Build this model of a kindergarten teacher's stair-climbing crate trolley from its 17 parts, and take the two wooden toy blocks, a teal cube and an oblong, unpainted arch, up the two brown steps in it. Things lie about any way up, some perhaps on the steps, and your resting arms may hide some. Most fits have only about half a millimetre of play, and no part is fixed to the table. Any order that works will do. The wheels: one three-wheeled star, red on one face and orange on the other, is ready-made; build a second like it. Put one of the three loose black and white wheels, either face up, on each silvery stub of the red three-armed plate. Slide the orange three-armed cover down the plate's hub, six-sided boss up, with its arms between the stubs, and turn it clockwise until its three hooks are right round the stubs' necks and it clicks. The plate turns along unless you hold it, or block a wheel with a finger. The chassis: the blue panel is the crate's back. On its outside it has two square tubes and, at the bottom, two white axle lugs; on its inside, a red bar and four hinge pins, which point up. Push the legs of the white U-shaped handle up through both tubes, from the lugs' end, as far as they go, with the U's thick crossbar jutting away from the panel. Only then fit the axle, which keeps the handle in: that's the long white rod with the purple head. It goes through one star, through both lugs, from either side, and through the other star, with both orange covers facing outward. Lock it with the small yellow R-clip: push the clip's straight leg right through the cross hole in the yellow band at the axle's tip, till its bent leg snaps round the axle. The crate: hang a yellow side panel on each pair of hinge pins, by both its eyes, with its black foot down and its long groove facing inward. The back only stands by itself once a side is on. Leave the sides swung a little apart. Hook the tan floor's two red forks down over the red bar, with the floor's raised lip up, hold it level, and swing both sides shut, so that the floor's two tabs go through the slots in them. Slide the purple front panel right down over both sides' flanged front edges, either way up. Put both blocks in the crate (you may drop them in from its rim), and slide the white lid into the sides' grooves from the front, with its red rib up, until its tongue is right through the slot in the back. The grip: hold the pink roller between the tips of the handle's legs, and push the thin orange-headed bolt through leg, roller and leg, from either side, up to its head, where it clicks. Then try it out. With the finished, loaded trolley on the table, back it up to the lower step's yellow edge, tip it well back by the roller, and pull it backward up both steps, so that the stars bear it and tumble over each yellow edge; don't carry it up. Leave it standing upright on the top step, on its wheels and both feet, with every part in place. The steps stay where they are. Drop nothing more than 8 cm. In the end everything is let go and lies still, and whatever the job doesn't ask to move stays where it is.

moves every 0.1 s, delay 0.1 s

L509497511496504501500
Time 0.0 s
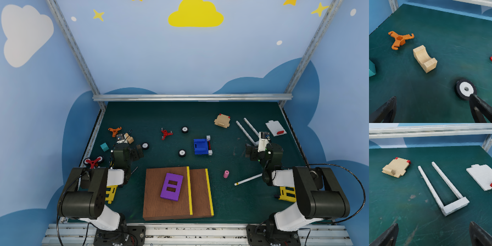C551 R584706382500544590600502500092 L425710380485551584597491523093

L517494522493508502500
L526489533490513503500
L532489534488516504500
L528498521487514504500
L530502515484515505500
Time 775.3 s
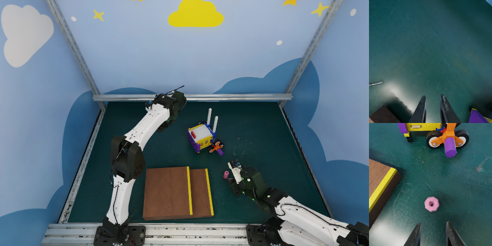C551 R547713341467570564589500545034 L464684393463586533569502572017

hold
R498505504500498500500
R496510508500496499500
R494514511500495500500
R491514510500494500500
R490508509501494502500
R489501510503495503500
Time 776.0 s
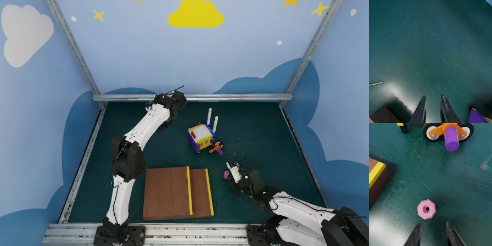C551 R548719344468572561588498548034 L464684393463586533569502572017

R490501509503496503500
R491503507501497502500
R493502504
R494502504
R493502506
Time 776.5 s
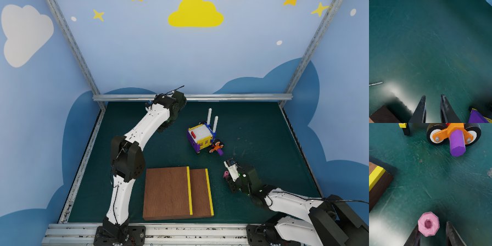C551 R546720346466571562587498549034 L464684393463586533569502572017

R493504506
R494502504
R494497504
R495496503501499503500
R495497502
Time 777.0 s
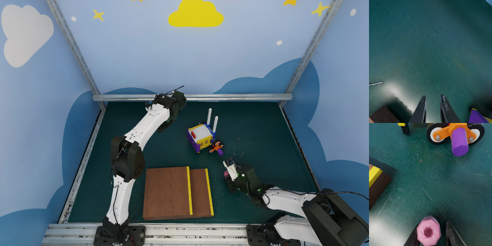C551 R545721347466571562587498550034 L464684393463586533569502572017

R496498502
R497499501
R498499501
R498499501
R498499501
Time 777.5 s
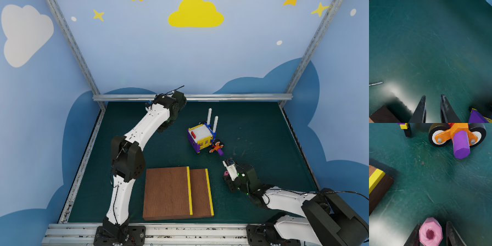C551 R545721347464570562586499550034 L464684393463586533569502572017

R499499502
R499498502
R499497502
R499498502
R499498501
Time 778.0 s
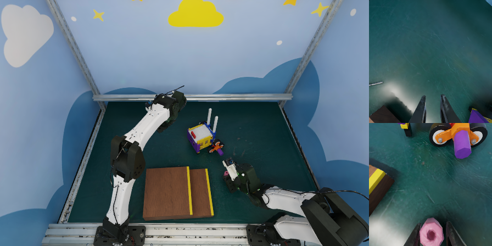C551 R544721347464570562586500551034 L464684393463586533569502572017

hold
hold
R500500500500500500488
R500500500500500500488
R500500500500500500493
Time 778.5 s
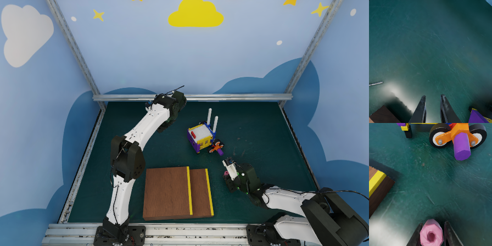C551 R544721348464570562586500551027 L464684393463586533569502572017

hold
hold
hold
R500500500500500500476
R500500500500500500476
R500500500500500500480
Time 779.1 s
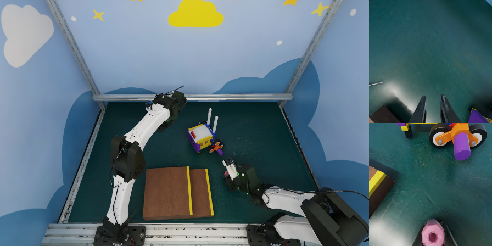C551 R544721348464570562586500551020 L464684393463586533569502572017

R500500500500500500480
R500500500500500500480
R500494500
R500487499
R500481499
R502480497
R503491495497500498490
R505502492495500497490
